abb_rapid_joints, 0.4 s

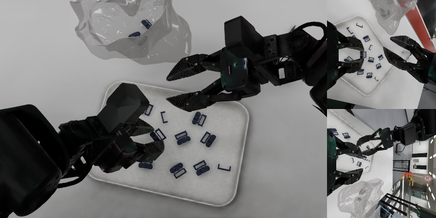R joints -50 -29 66 -69 -30 2 52, 490 41 111, 0 87 -50, 100 2 2, 37. L joints -21 40 -40 -118 33 65 -9, 419 78 41, 36 -46 -82, -79 -61 0, 27. Camera 152 -6 852, 37 8 -92, 3 -100 -7
T_ROB_R: MoveAbsJ [-50.3,-29.0,65.8,-68.9,-30.1,2.0,51.9], vmax, fine, tool0;
T_ROB_R: g_MoveTo 36.9;
T_ROB_L: MoveAbsJ [-21.4,40.0,-40.0,-117.9,33.1,64.9,-9.5], vmax, fine, tool0;
T_ROB_L: g_MoveTo 27.3;

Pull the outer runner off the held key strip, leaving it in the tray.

T_ROB_R: MoveAbsJ [-48.9,-27.9,67.4,-62.5,-28.0,-6.8,57.9], vmax, fine, tool0;
T_ROB_R: g_MoveTo 37.2;
T_ROB_L: MoveAbsJ [-28.6,45.1,-48.1,-115.0,28.2,57.0,-22.6], vmax, fine, tool0;
T_ROB_L: g_MoveTo 16.5;
